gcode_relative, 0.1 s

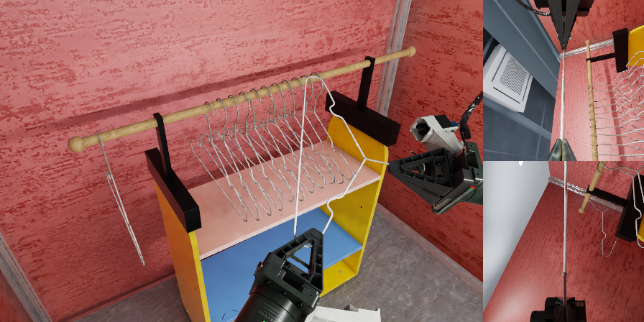R 260 -30 644, 56 80 18, 39 -6 -92, 2. L 229 140 621, 44 -87 25, 38 -7 -92, 2. Camera -2 351 952, 73 -37 -57, -47 -88 -3

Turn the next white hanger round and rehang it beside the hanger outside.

T1 G91 G1 X0.0 Y0.0 Z0.0 A0.0 B0.0 C-0.1 S0.0
T2 G91 G1 X-0.3 Y0.5 Z0.8 A0.0 B-0.1 C0.2 S0.0
